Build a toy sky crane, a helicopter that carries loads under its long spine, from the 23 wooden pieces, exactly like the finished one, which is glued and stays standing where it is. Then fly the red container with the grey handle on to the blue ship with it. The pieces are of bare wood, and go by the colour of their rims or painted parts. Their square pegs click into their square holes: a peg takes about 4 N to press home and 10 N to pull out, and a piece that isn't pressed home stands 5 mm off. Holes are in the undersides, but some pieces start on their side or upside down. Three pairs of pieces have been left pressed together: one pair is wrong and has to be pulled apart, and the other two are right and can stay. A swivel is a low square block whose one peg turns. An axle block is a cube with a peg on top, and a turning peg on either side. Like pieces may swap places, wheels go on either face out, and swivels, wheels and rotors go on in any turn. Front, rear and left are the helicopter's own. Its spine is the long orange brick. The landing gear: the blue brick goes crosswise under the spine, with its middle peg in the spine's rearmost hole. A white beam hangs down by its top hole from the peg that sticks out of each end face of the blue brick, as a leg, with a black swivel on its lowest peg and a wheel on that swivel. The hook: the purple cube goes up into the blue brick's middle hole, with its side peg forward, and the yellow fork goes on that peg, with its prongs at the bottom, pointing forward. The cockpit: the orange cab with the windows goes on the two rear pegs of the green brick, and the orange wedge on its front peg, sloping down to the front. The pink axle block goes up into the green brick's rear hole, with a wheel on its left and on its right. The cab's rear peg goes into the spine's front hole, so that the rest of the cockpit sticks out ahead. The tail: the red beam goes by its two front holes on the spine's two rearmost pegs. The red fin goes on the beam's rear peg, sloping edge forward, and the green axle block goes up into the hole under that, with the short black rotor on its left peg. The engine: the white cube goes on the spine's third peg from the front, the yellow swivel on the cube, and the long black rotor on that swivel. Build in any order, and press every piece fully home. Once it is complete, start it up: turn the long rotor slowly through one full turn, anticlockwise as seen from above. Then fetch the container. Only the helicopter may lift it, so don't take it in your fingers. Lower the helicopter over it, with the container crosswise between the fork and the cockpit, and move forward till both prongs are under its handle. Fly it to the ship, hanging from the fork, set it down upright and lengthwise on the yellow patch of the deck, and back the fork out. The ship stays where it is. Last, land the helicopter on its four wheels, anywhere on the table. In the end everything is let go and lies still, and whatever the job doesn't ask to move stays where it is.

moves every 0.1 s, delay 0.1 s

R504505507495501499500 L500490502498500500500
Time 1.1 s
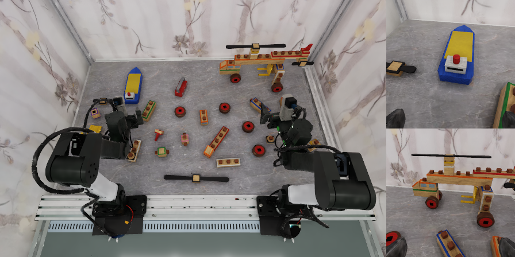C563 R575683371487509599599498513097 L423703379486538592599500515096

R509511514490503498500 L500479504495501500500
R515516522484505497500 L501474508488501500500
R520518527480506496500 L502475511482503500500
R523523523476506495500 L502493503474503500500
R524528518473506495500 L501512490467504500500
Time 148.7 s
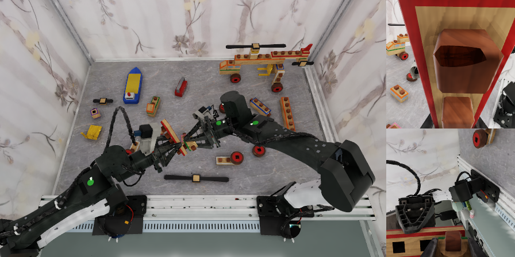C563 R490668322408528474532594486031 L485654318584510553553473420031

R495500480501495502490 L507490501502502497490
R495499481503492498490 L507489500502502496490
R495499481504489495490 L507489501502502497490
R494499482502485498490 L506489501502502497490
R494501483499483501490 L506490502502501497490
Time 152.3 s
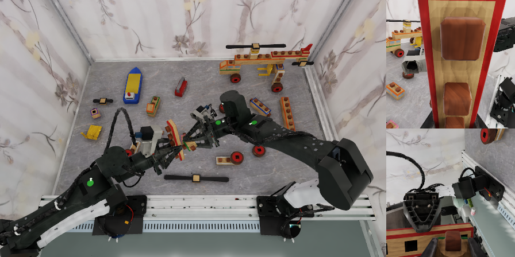C563 R490666321408525470529595489031 L486656316586511550551472418031

R501502498 L500497500
R501502498 L500497500
R501502498 L500497500
R501502498 L500497500
R501501498 L500497500
L500497500
L500497500
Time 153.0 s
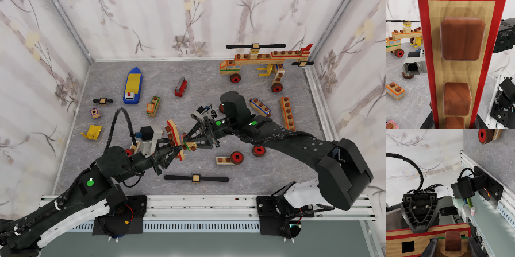C563 R490667321408525470530595488031 L486656316586511550551472418031

L500497500
L500497500
L500497500
L500497500
L500497500
L500498500
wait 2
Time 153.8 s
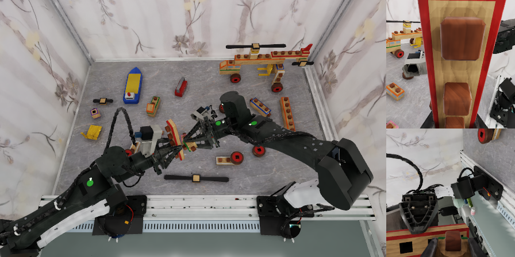C563 R490667321408525471530595488031 L486655316586511550550472418031

hold
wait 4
R504500503
R507500505
R507500505 L500501500
R506500502502501497490
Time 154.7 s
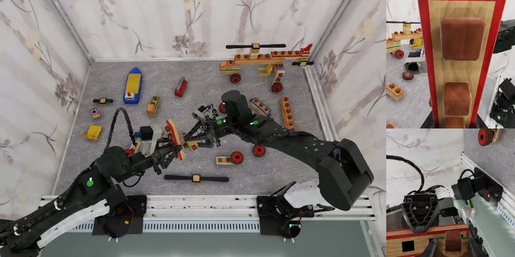C563 R491667322407525472529595488031 L486655316586510550550472418031

R505499498504501494490
R506497499508505490490
R506495503512508487490
R506495504513509485490
R506498503513509484490
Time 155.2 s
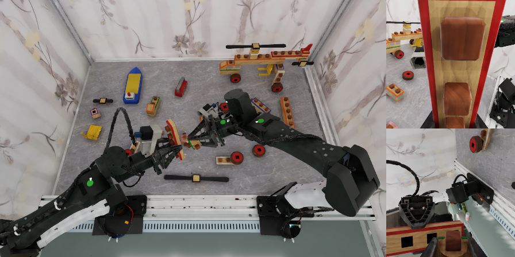C563 R494666323408534479537593492031 L486655316586510550550472418031

R506503504511508484490
R506505504509508486490
R504504504506505490490
R502501503504503494490
R500497502503501497490
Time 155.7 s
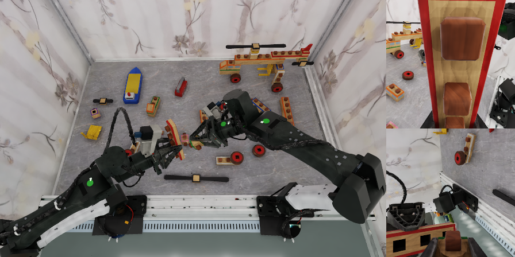C563 R496667323414550491550586497031 L486655316586510550550472418031

R498495502503500498490
R498493501503500499490
R498494501
R499498500
hold
